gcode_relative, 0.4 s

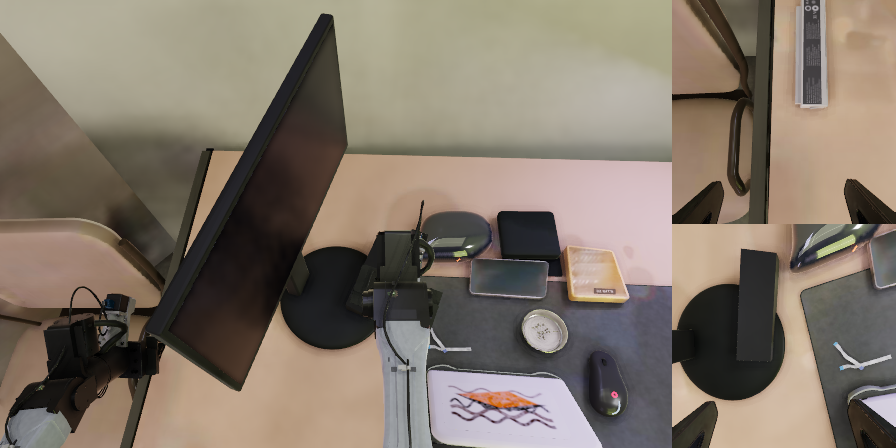R 451 -214 187, 40 2 -92, -29 -95 -15, 92. L 366 270 123, 57 0 -82, 0 -100 0, 85. Camera 142 -205 985, 49 11 -86, 7 -99 -9

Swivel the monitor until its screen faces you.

T1 G91 G1 X41.0 Y11.3 Z-34.1 A1.0 B1.0 C-2.6 S92.2
T2 G91 G1 X-51.4 Y19.0 Z24.2 A0.0 B-0.1 C1.9 S89.8
